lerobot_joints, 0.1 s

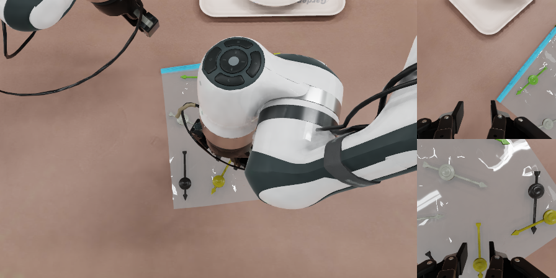R joints 35 31 27 -119 -23 145 106, 270 -9 42, 0 -1 -100, -46 -89 1, 33. L joints -20 19 -17 -126 11 158 -3, 501 157 121, 19 -17 -97, -66 -75 0, 40. Camera -1 0 865, 35 3 -94, 3 -100 -2
{"right_j1.pos": 34.8, "right_j2.pos": 30.7, "right_j3.pos": 27.2, "right_j4.pos": -119.0, "right_j5.pos": -23.4, "right_j6.pos": 144.7, "right_j7.pos": 106.4, "right_grip.pos": 37, "left_j1.pos": -19.6, "left_j2.pos": 19.3, "left_j3.pos": -17.3, "left_j4.pos": -125.8, "left_j5.pos": 10.7, "left_j6.pos": 157.5, "left_j7.pos": -2.8, "left_grip.pos": 45}

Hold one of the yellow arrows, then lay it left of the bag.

{"right_j1.pos": 35.2, "right_j2.pos": 31.9, "right_j3.pos": 26.5, "right_j4.pos": -118.8, "right_j5.pos": -24.1, "right_j6.pos": 145.9, "right_j7.pos": 106.7, "right_grip.pos": 37, "left_j1.pos": -19.6, "left_j2.pos": 19.3, "left_j3.pos": -17.3, "left_j4.pos": -125.8, "left_j5.pos": 10.7, "left_j6.pos": 157.5, "left_j7.pos": -2.8, "left_grip.pos": 44}
